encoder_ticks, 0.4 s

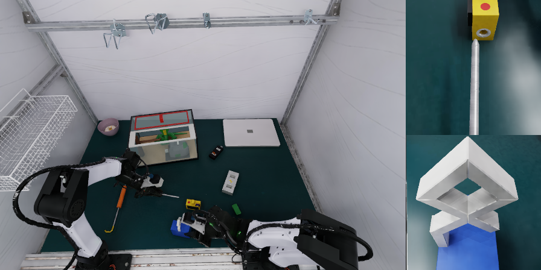R joints 64 70 12 24 -11 -7, 105 -9 57, 18 82 -54, 97 -23 -2, 36. L joints -11 103 56 -45 50 90, 255 126 55, -16 -75 -64, -98 21 0, 16. Camera -129 -75 856, 67 0 -74, -2 -100 -2
2780,2845,2190,2321,1919,1973,36,1919,3219,2688,1537,2614,3069,16

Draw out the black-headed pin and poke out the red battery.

2783,2885,2185,2382,1944,1981,56,1919,3219,2688,1537,2614,3069,0
